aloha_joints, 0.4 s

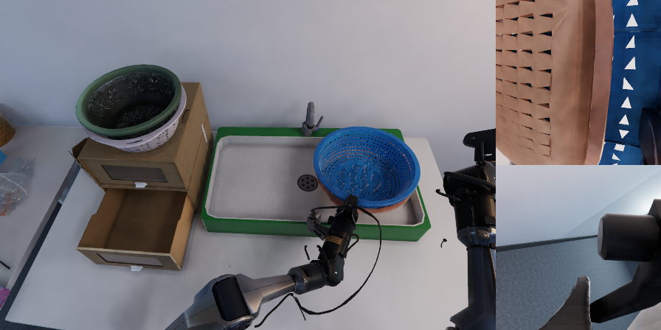R joints -11 89 -94 -53 57 14, 398 -491 378, 47 -80 -37, -39 -57 72, 67. L joints -65 140 -107 -56 -48 -43, 430 -202 165, 92 -39 0, 1 3 100, 4. Camera -6 -2 889, 60 11 -79, 9 -99 -6
[-1.131, 2.443, -1.867, -0.986, -0.833, -0.758, 0.04, -0.193, 1.551, -1.638, -0.928, 1.001, 0.249, 0.67]

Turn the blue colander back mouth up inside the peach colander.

[-1.124, 2.461, -1.851, -0.940, -0.833, -0.775, 0.00, -0.193, 1.551, -1.638, -0.928, 1.001, 0.249, 0.66]
